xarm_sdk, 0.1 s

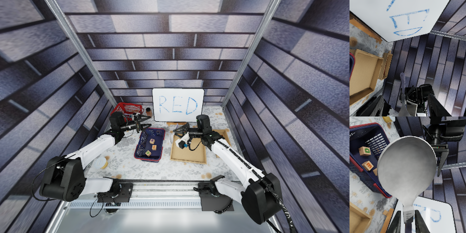R 273 -64 250, 25 90 -36, 38 25 89, 20. L 357 108 252, 40 -90 -17, 25 -7 97, 61. Camera -50 -58 799, 63 0 -77, -1 -100 0
right.set_servo_cartesian([273.3, -64.5, 250.5, 112.0, -16.3, 158.1])
right.set_gripper_position(181)
left.set_servo_cartesian([356.9, 108.1, 251.9, 99.9, 11.4, 25.9])
left.set_gripper_position(552)

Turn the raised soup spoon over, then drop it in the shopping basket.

right.set_servo_cartesian([272.7, -31.4, 264.9, 99.1, -7.8, 170.8])
right.set_gripper_position(0)
left.set_servo_cartesian([334.6, 73.0, 265.6, 93.0, 5.2, 11.4])
left.set_gripper_position(556)
